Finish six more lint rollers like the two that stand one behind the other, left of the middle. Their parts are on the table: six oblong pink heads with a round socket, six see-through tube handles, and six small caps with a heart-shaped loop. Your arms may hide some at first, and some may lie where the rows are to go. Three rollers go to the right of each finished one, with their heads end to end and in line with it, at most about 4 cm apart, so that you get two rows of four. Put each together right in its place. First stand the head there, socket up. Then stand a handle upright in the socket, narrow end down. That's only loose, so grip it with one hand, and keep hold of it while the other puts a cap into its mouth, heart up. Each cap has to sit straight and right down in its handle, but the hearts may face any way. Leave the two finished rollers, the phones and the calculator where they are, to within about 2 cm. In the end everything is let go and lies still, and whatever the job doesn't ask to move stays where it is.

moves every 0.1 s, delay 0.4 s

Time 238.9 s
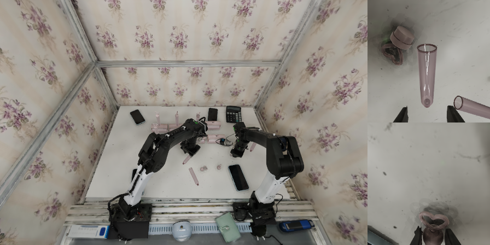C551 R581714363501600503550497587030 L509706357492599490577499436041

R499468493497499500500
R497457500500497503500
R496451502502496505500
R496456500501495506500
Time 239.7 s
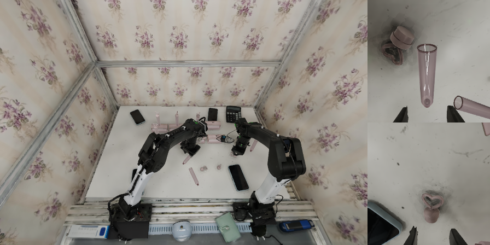C551 R580705363500600501547499588035 L509706357492599490577499436041

R483482527501488517508
R483486525501488517500
R482487529503487518508
R481487532505486519508
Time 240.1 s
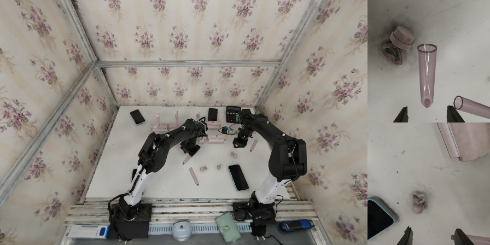C551 R578693371491599507541497591046 L509706357492599490577499436041

R483489527505488517500
R483492529506488517508
R481492531507487518508
R483491529506489517500
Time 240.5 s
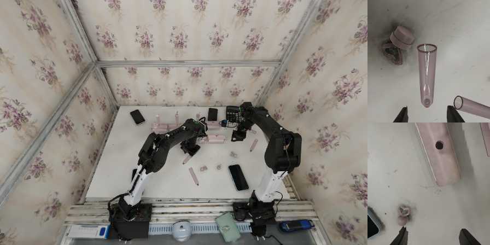C551 R575690382478597509531498595057 L509706357492599490577499436041

R483494531507488518500
R482494533508487519500
R484493528508489517500
R484499528508488517500
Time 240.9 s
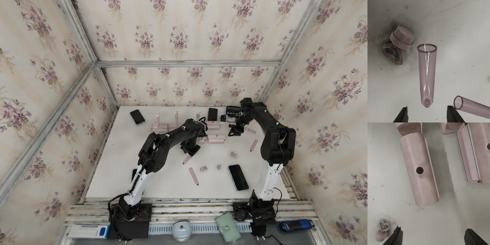C551 R571689392464593512521496598067 L509706357492599490577499436041

R483501527508488517500
R485500527508489516500
R486504521507491515500
R487503516506492514500
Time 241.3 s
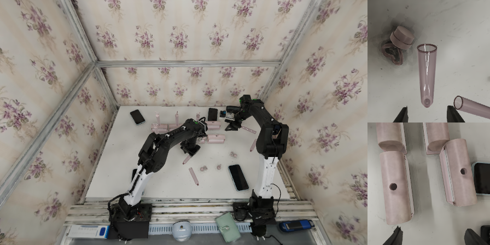C551 R568690403452587514511490599067 L509706357492599490577499436041

R488501515507493513500
R490499515507494512500
R492496510505496510500
R493495509504497509500
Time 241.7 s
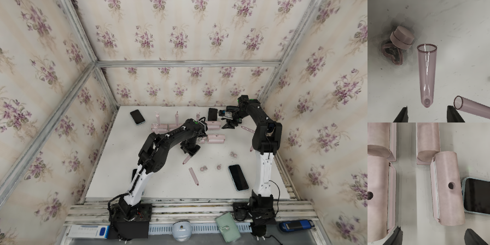C551 R564695410442580513503486599067 L509706357492599490577499436041

R494495508504497508500
R493496508504497508500
R493498507503498508500
R493499506503498508500
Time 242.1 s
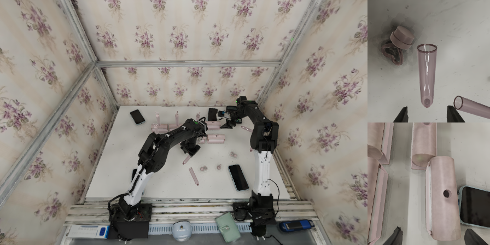C551 R562698413437576513498482598067 L509706357492599490577499436041

R492499506503498508500
R493497505503498508500
R494496503501498507500
R495495501501498507500
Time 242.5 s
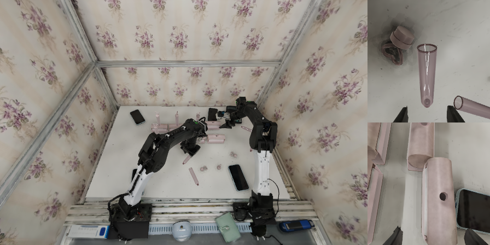C551 R561699415435575514497479598067 L509706357492599490577499436041

R495494500500499506500
R496493500500499506500
R496493500500499506500
R497494500500499505500
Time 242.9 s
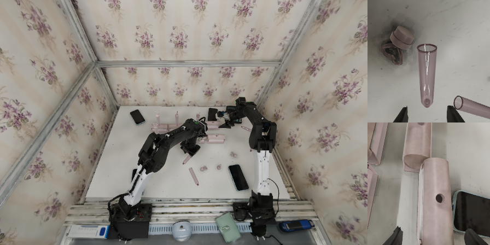C551 R561700416433573515497477597067 L509706357492599490577499436041

R498496500500500503500
R500498499
hold
hold
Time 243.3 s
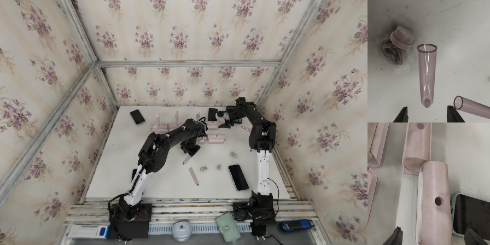C551 R560699416431571515496476597067 L509706357492599490577499436041

hold
hold
hold
hold
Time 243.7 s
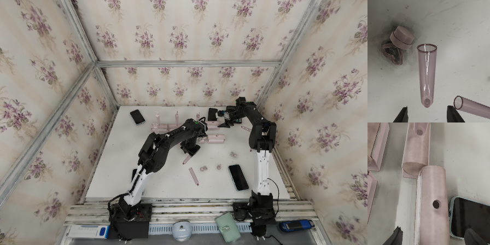C551 R559698417429569515496476597067 L509706357492599490577499436041

hold
hold
R500497501
R500497501
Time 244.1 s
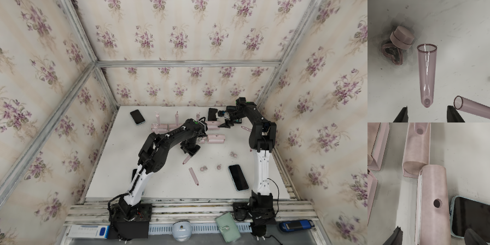C551 R559699416429569514497476597067 L509706357492599490577499436041

R497499502497500500500
R494500503494499500500
R492504503488499500500
R491514498481500499500
R488525485477500499500
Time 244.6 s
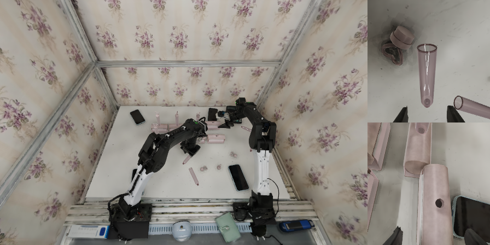C551 R559699416429569514497477597067 L508706357492599490577499436041

R483531472474500499500
R478531470477499499500
R475525484486499499500
R478521494493500499500
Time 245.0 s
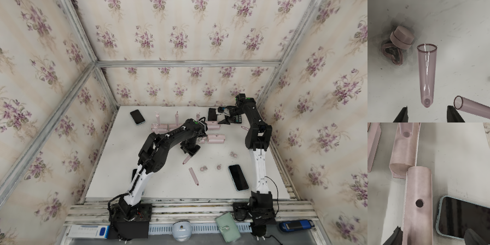C551 R560696422429569514497477597067 L508706357492599490577499436041

R482520498495500499500
R489516499496500499495
R493515499497500499495
R495514499497500499495
